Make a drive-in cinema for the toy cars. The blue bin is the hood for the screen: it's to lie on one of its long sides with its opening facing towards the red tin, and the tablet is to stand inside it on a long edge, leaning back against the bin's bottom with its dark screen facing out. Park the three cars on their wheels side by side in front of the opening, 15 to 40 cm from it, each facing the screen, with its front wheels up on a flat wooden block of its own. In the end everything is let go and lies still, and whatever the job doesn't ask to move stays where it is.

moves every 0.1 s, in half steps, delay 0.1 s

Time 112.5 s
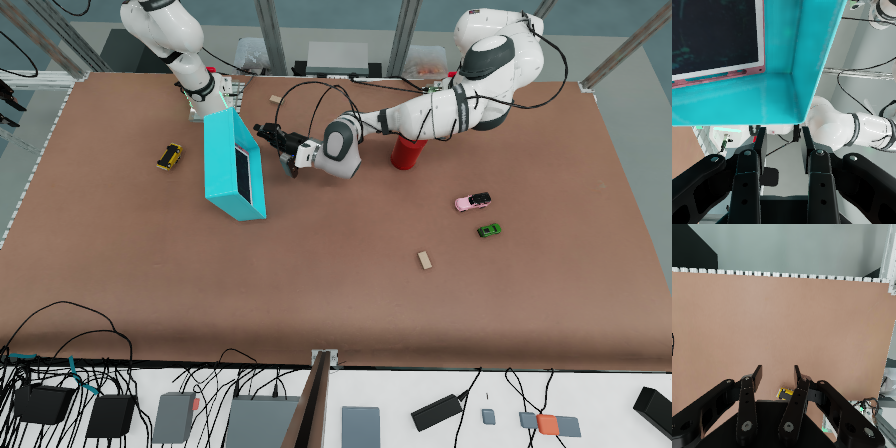C572 R264658378500600500498500600055e351562454 L433679389409500541496400491034e594625380

L512498606498534461500
L515498598497532463500
L517498595495532460500
L521500593494532458500
L524504578493528461500
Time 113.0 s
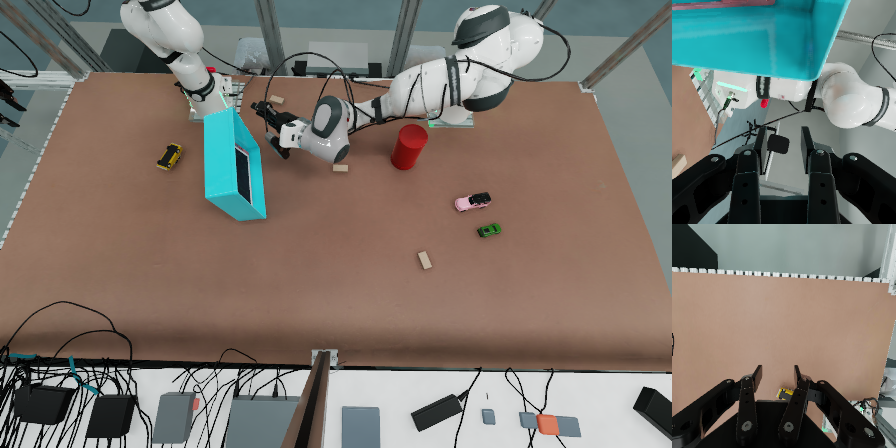C572 R264658378500600500498500600055e351562454 L431675409419513558478403491034e587614387

L524504578491526460500
L525504579490528458500
L525506561490522463500
L523510562488522459500
L525512566485524454500
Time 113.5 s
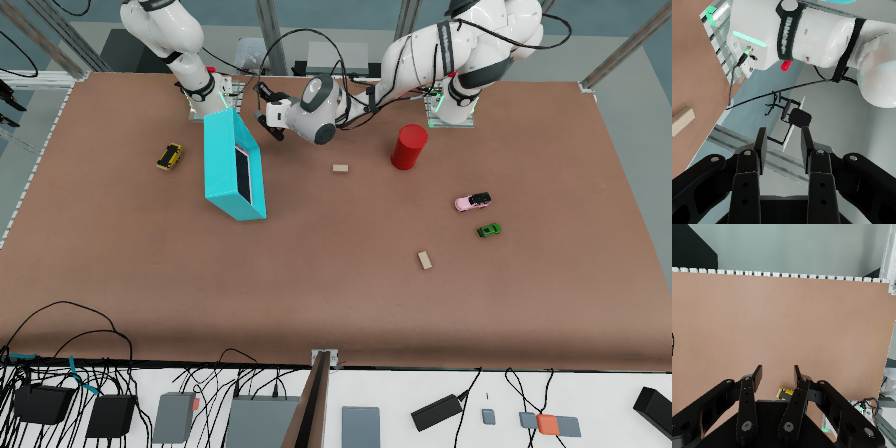C572 R264658378500600500498500600055e351562454 L432674426434528570459409498034e581605396

L524512546487518462500
L521516545482518460500
L526522550480518456500
L528532555474520450500
L527536556471518448500
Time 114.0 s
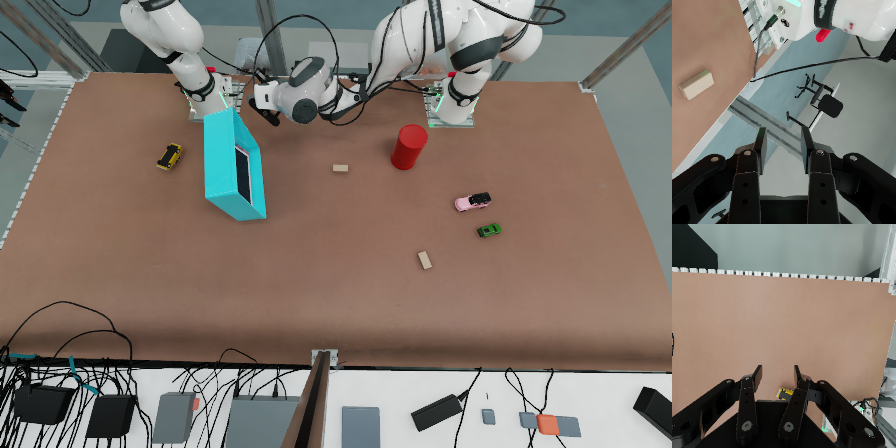C572 R264658378500600500498500600055e351562454 L435677440452544576441420510034e575601405

L524542551466516448500
L523546544463512449500
L522552534459508451500
L520558526456506453500
L516562519453502457500
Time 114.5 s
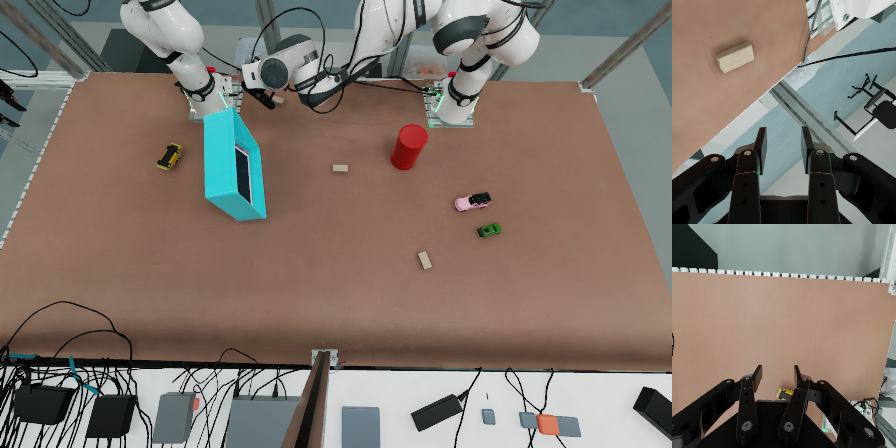C572 R264658378500600500498500600055e351562454 L438685455477567571423443529034e566600418

L511564512450498460500
L505566509448494464500
L498570505445492468500
L491572505444490470500
L483572502444488475500
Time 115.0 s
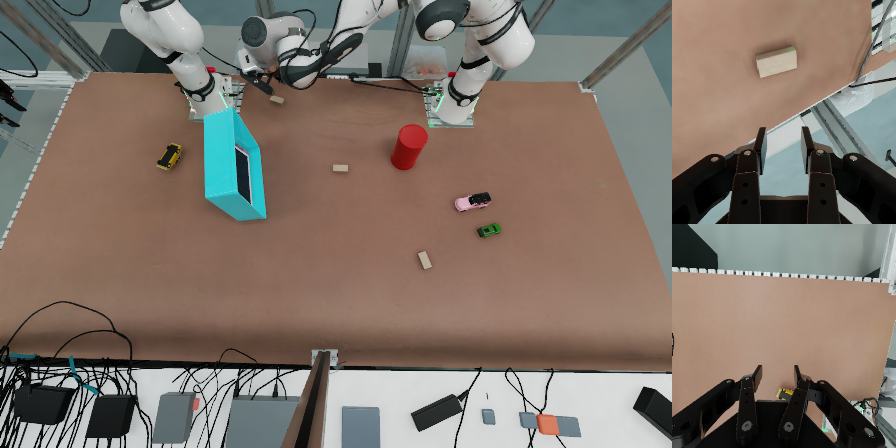C572 R264658378500600500498500600055e351562454 L440697463495587549414471543034e559602432

L475568499443484480500
L470564498441480485500
L466554495440478493500
L465544493445478497500
L468528485455480501500
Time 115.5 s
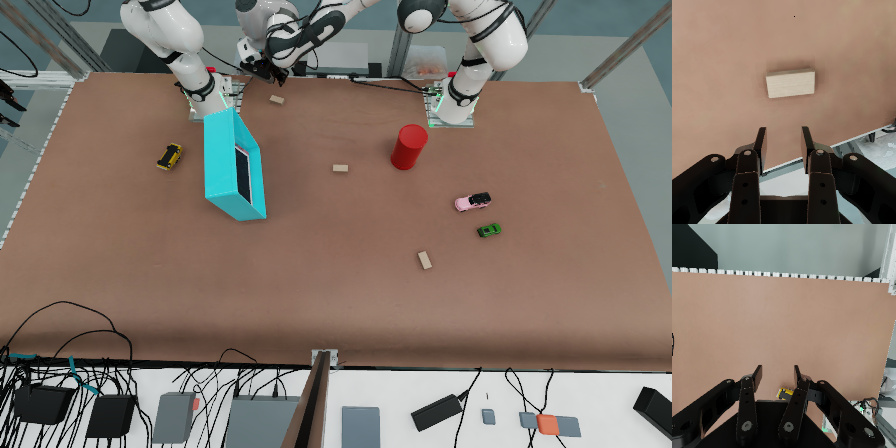C572 R264658378500600500498500600055e351562454 L438710470502598519409494542034e552609446

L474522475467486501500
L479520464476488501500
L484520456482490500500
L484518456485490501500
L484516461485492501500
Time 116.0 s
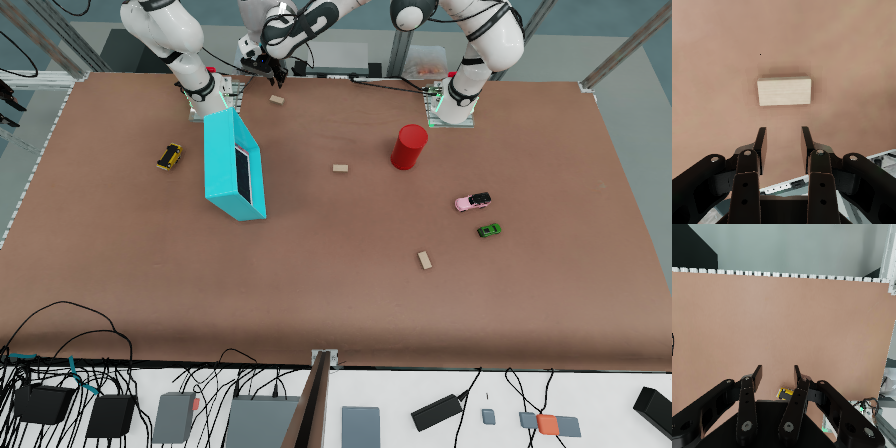C572 R264658378500600500498500600055e351562454 L436715472502600507408499538034e549614453

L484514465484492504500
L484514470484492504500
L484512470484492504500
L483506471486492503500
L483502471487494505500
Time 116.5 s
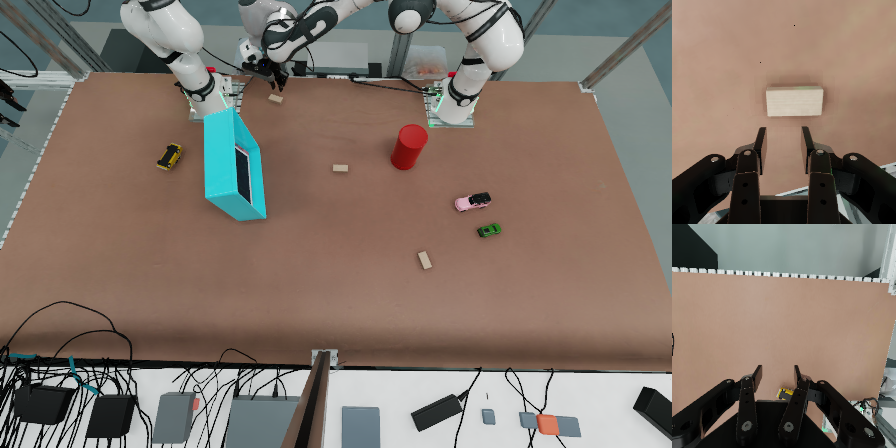C572 R264658378500600500498500600055e351562454 L436719472503600506407500537034e549616453

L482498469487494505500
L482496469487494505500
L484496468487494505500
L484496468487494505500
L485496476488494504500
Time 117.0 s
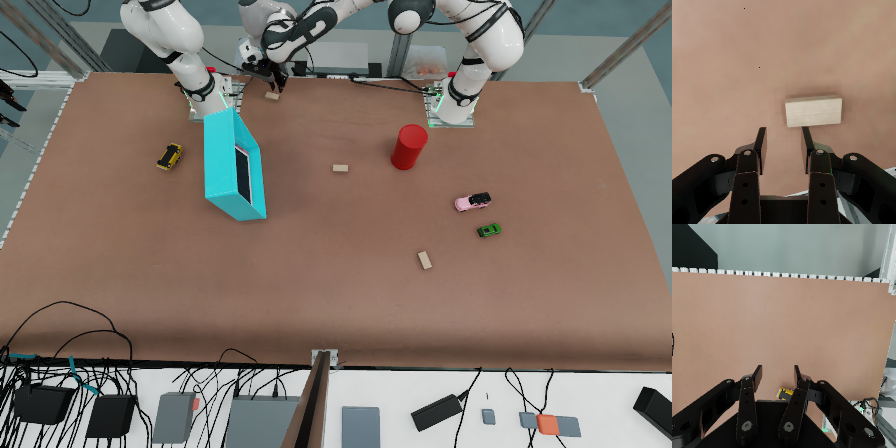C572 R264658378500600500498500600055e351562454 L436719470502600504407500537034e549616453

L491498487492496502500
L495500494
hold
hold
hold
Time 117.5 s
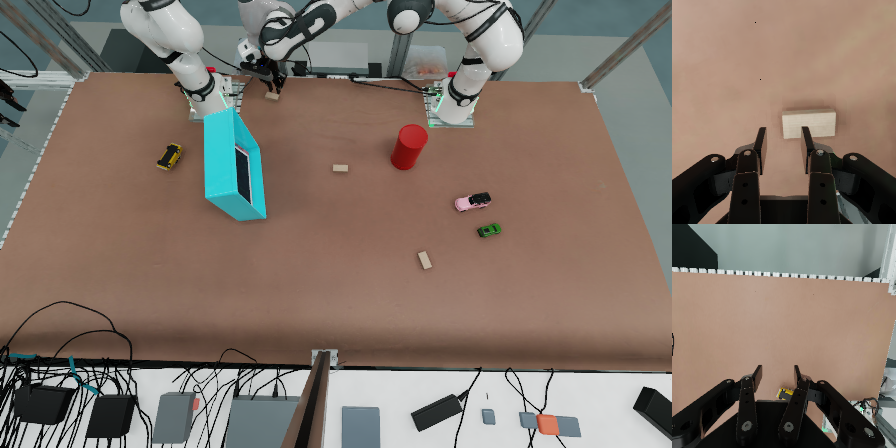C572 R264658378500600500498500600055e351562454 L434719468500600500406500535034e548617454

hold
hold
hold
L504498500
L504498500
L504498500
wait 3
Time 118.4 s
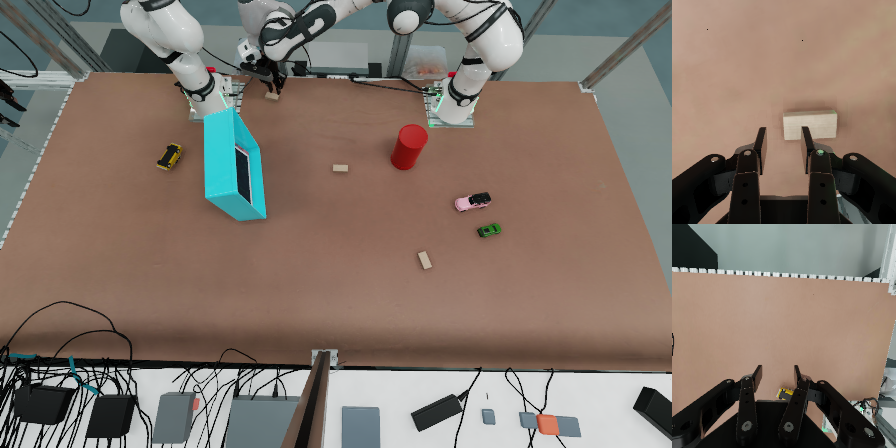C572 R264658378500600500498500600055e351562454 L434719468501600500406501535034e548617454

hold
L493500508502498499540
L483502515502496499540
L471512526503494501540
L460526536501492502533
L464542534502494504520
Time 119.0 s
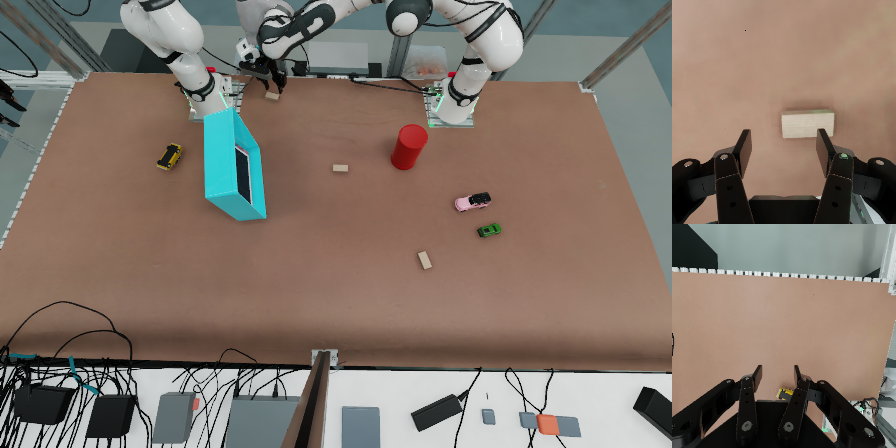C572 R264658378500600500498500600055e351562454 L433718468502600499406502533067e548620455

L471552526501496502507
L479552515
L485540506
L487530502
L490522503
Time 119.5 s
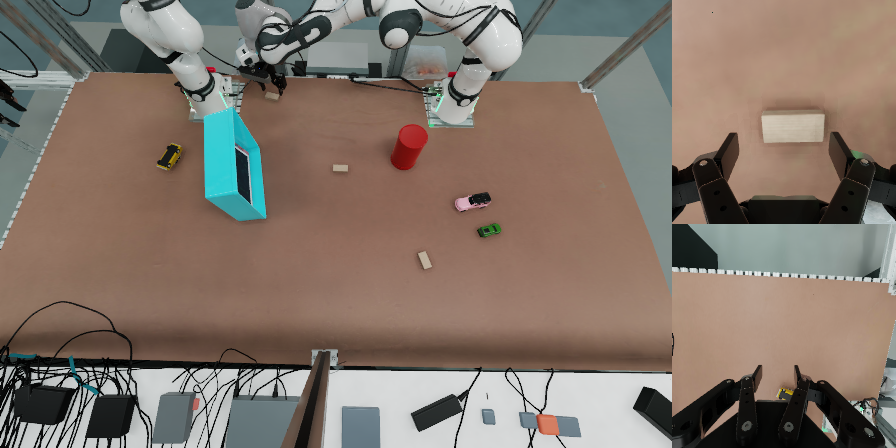C572 R264658378500600500498500600055e351562454 L430726472502600500405502531080e545630457

L493520504
L493520504
L493524504
L491522505
L491516505
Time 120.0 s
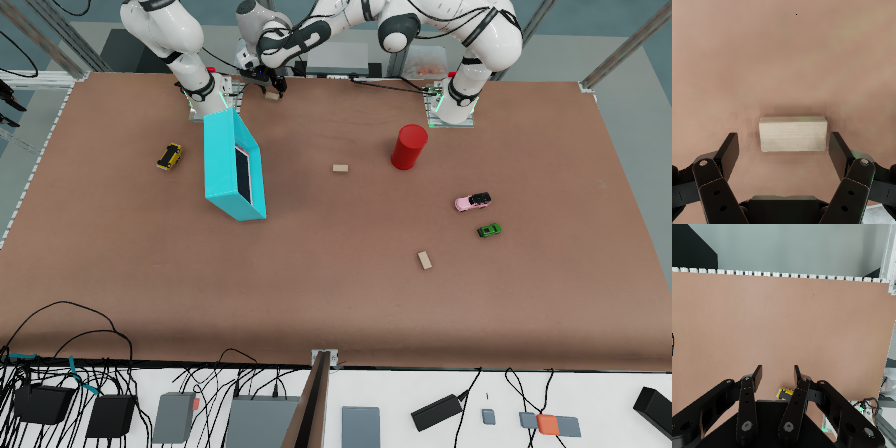C572 R264658378500600500498500600055e351562454 L430729472502600500405502531080e545633457

L491512505
L491508505
L493504504
L494504505
L494506505
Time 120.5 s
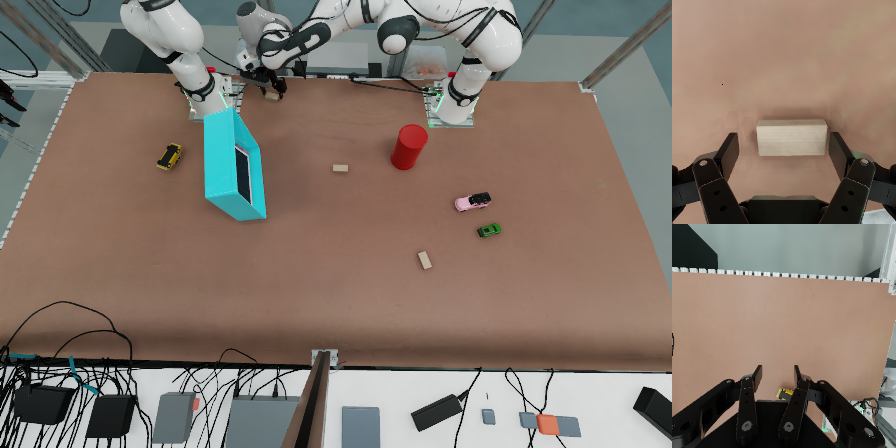C572 R264658378500600500498500600055e351562454 L429730472502600500405502531080e545635458

L496506505
L495504503
L496502502
hold
hold
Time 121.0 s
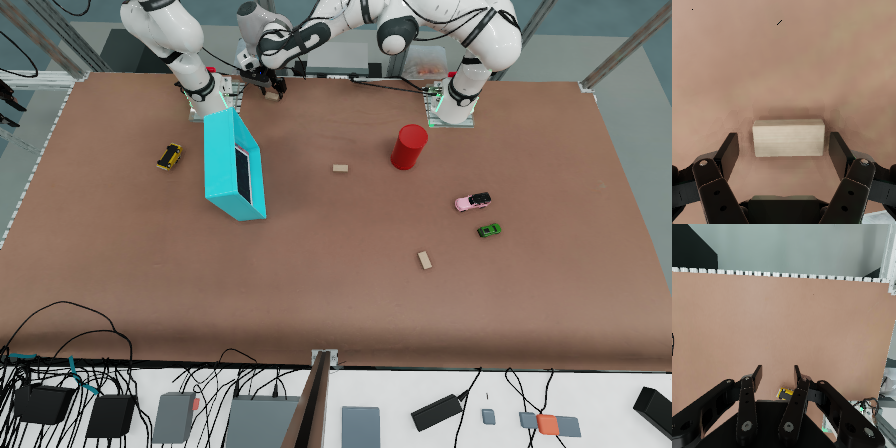C572 R264658378500600500498500600055e351562454 L429730472501600499405501531080e545636458

hold
hold
L501500502503500501460
L501500502503500501460
L503500501503500501460
